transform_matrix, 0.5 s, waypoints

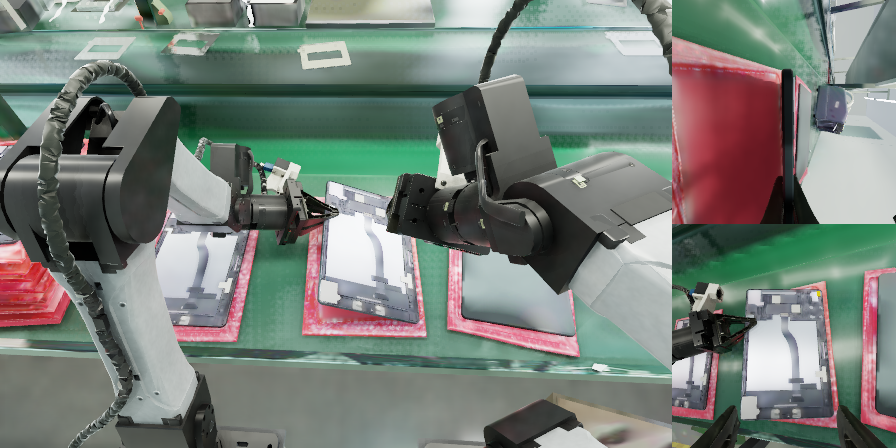R 248 -76 202, 62 26 -74, 1 -94 -33, 66. L 369 46 64, 32 -88 -36, 1 -37 93, 6. Camera -79 -8 573, 64 7 -76, 6 -100 -3
right matrix: 0.786 0.006 0.618 0.248 -0.199 -0.944 0.263 -0.076 0.585 -0.330 -0.741 0.202; gripper: 0.066
left matrix: 0.947 0.009 0.320 0.369 0.300 -0.373 -0.878 0.046 0.111 0.928 -0.356 0.064; gripper: 0.006

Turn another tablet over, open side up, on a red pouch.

right matrix: 0.785 0.007 0.619 0.248 -0.200 -0.944 0.264 -0.076 0.586 -0.331 -0.739 0.202; gripper: 0.065
left matrix: 0.947 0.025 0.320 0.373 0.281 -0.548 -0.788 0.057 0.155 0.836 -0.526 0.043; gripper: 0.035
